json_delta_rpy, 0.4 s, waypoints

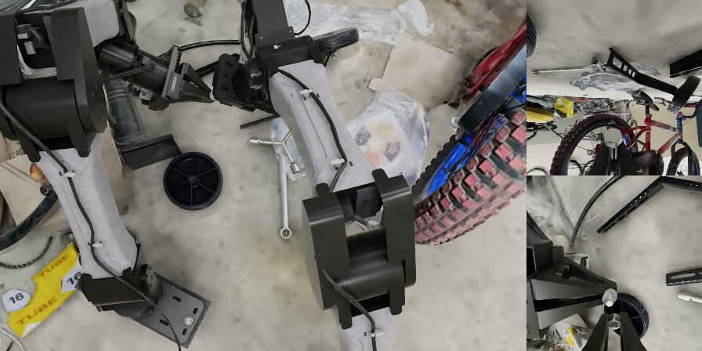R 354 222 158, -3 55 -84, 32 -79 -53, 12. L 349 258 122, 23 -80 -55, 96 29 -2, 7. Camera 90 17 851, 23 11 -97, 45 -89 0

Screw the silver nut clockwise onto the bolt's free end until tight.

{"right": {"position": {"x": 3.0, "y": 1.6, "z": 5.0}, "rotation": {"roll": 0.8, "pitch": -1.1, "yaw": -0.1}, "grip": 0.00}, "left": {"position": {"x": -0.1, "y": 0.1, "z": -0.1}, "rotation": {"roll": 0.1, "pitch": 0.0, "yaw": 0.0}, "grip": 0.00}}
